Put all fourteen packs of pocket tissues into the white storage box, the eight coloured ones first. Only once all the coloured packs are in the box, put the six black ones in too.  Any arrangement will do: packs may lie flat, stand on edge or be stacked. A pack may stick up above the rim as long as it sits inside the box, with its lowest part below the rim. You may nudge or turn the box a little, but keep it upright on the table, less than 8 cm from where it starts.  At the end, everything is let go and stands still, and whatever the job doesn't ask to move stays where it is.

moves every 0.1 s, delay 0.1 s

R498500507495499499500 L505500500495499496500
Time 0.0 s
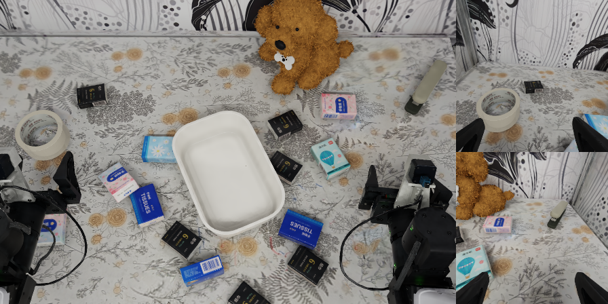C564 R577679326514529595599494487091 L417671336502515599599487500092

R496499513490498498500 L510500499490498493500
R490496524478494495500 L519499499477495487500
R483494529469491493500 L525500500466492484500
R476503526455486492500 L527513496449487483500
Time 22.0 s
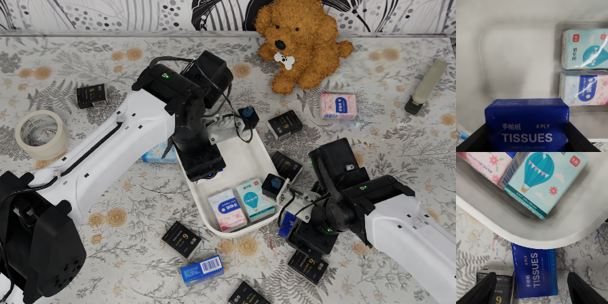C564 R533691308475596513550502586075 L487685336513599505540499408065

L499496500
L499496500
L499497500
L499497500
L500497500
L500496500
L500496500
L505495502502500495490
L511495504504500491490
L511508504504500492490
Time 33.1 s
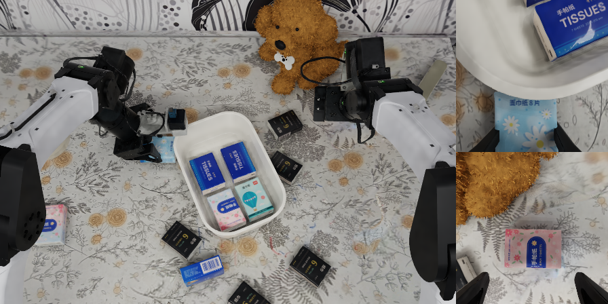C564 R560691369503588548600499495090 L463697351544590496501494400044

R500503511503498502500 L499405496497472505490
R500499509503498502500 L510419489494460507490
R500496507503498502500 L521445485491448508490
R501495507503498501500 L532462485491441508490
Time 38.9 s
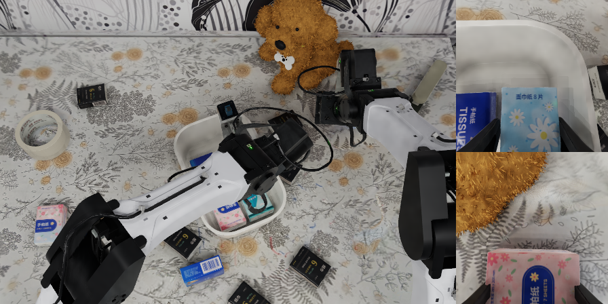C564 R560701374502586550600501495066 L502695345486582556593492535058

R498460496501498499490 L499463499
R495439494503496499490 L497456498501500499500
R482422484502485496490 L481457490501503498500
R471411478503474493490 L465460483501506498500
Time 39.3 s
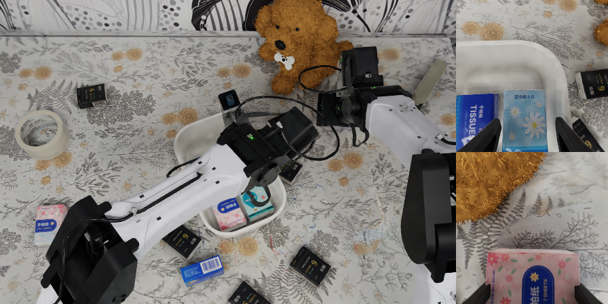C564 R560697371502588547600499497066 L503688345487582556593491535058

R456419467501461491490 L443463474498512499500
R445435455497451489490 L435463476498516497500
R441456446493445490490 L430473476496519497500
R441469442491442490490 L431484474494521499500
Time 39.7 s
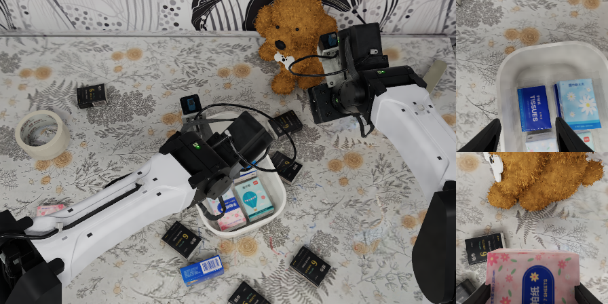C564 R548676363493589546594491532066 L482680336487584553596498526058

R443475440492440493490 L434495471493522499500
R442476439493438497490 L434501469491522500500
R441477437495437501490 L433505468491519499505
R440478437497437505490 L433506468491517498505
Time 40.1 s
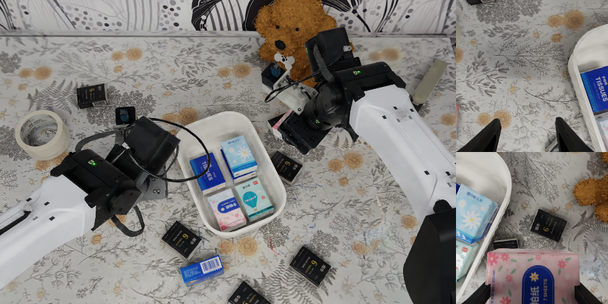C564 R531674349478594525560493579066 L455679326491588546599504511059

R440483436498438508490 L433512467490514497509
R441487436499440511490 L434516466490511496506
R446493441499447512490 L442521469490507494508
R451500445499453511490 L450524470490504493505
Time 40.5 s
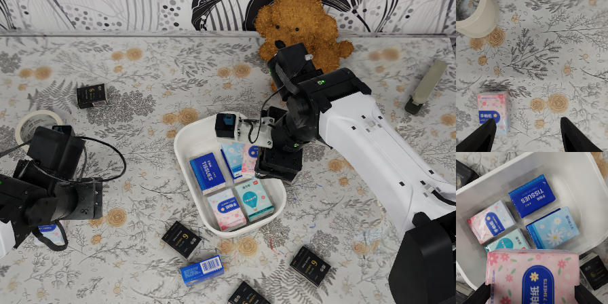C564 R512674333464593504506498600066 L428683317492593536600506506069

R462508454497464508490 L466525477491502492500
R471514462496473506490 L477524483493500492500
R481516474494483503490 L491520490496500493500
R489517481494490501490 L498519495497500493500
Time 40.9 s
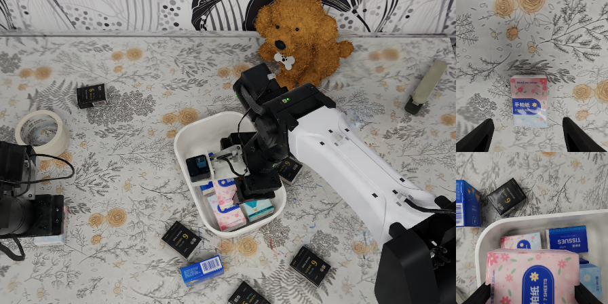C564 R500676323459591491471496596066 L412690311493596525599505509072

R493512487494494501490 L503515498498501494500
R494508489495496501490 L503511500500500495500
R494503491495497501490 L504507501501500495500
R494501491496498502490 L504505500502500495500
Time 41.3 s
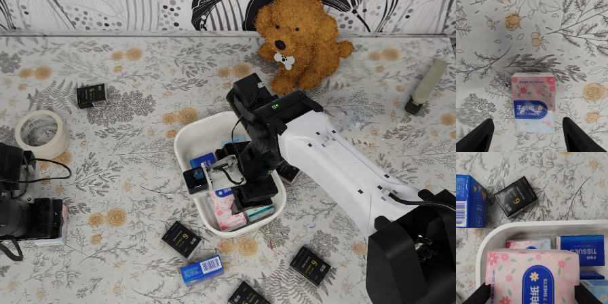C564 R499681321461591486466499594066 L411694310495597522600504509072

R494500492496498502490 L504504499501500495500
R494498492496498502490 L505504499501500496500
R494498492496498502490 L505503499501500496500
R494498492496498502490 L505503499501500496500
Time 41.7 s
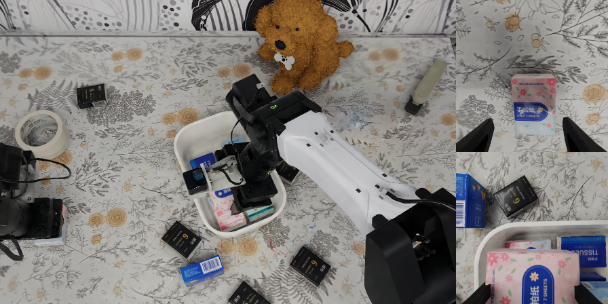C564 R498681320461591486465500594066 L411694310495597522600503509072

R495498493497499502490 L504503499501500496500
R497497495 L503501499501500497500
R499497497
R500498499 L501498501
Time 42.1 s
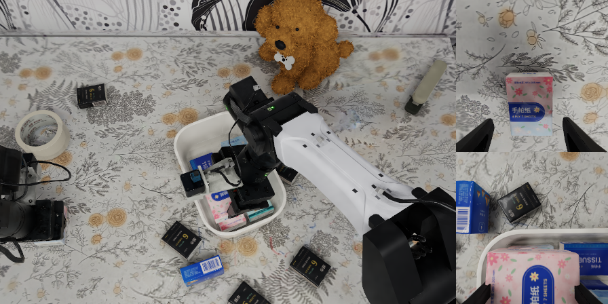C564 R497681319459590483464501593066 L412696309498598522600500509072

R501498500 L500498501
R500498501 L499498500
hold
hold
